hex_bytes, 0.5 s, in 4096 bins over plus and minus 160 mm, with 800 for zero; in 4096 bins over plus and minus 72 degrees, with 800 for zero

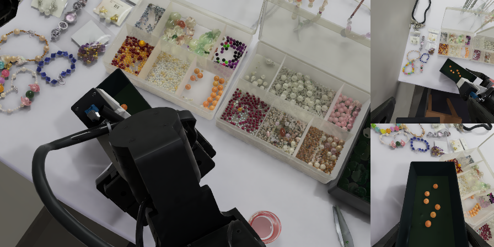R -46 525 163, -27 72 64, 75 -26 61, 71. L -174 288 210, 17 88 44, 94 -2 -33, 92. Camera 606, 0 94 34, 100 0 0

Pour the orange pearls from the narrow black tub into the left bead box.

79BA716ED72A72861E56D800800800800800800000
